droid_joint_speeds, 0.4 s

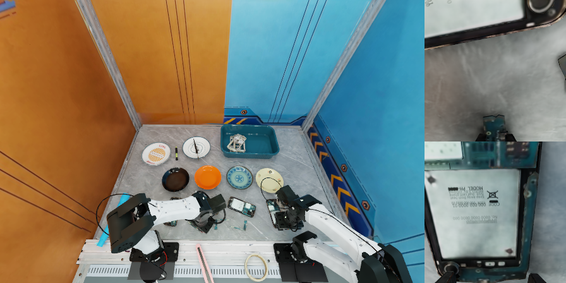R joints 21 56 26 -60 0 19, 105 -263 20, 0 0 -100, 5 -100 0, 51. L joints -62 87 44 -49 1 -27, 103 109 13, -1 2 -100, -58 -82 -1, 14. Camera -125 64 874, 65 0 -76, 1 -100 0

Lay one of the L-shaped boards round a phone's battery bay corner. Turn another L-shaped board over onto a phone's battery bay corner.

[0.00, -0.07, 0.15, -0.20, -0.01, 0.03, 0.36, 0.01, -0.09, 0.10, -0.16, 0.01, 0.03, 0.92]
